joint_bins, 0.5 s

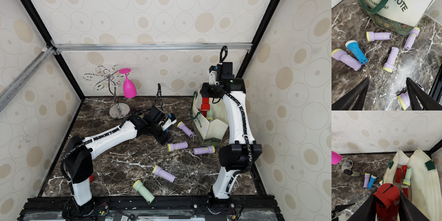R joints -1 106 125 -67 -12 3, 462 -274 329, 65 20 -73, 8 -98 -19, 38. L joints -49 109 92 -39 11 3, 307 -76 156, 23 -52 -82, -82 -55 12, 78. Camera -120 -59 878, 64 -2 -77, -1 -100 1

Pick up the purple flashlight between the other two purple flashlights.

121 140 145 117 141 116 55 124 155 163 90 121 167 207
